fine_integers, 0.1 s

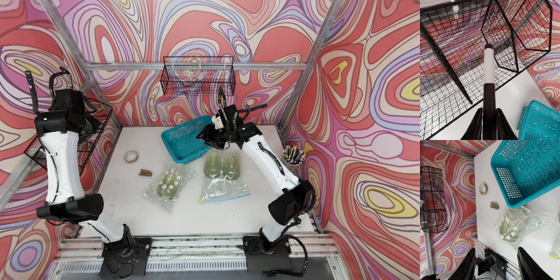R 352 -30 324, 33 71 -62, 0 -66 -75, 46. L 349 425 392, 51 42 -75, 80 -54 25, 13. Camera -124 -55 897, 64 -1 -77, -2 -100 0
35160,-2960,32385,-22654,1724,-3869,4551,34917,42523,39172,-24446,-14539,-10662,1343

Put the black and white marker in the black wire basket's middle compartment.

34981,-3037,31994,-22764,1707,-3744,4492,34717,42521,39369,-24375,-14562,-10752,0
